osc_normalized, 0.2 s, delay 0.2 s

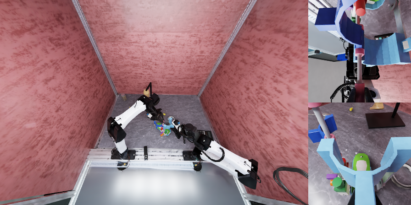R 177 -106 178, 58 64 -51, 75 -66 2, 14. L 194 -18 263, -34 -65 -68, 89 -46 0, 11. Camera -130 52 873, 64 0 -77, 1 -100 1

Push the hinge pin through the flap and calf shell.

[-0.001, 0.001, 0.003, -0.011, -0.008, 0.000, 1.00, -0.001, 0.000, -0.031, 0.000, 0.000, 0.000, 1.00]
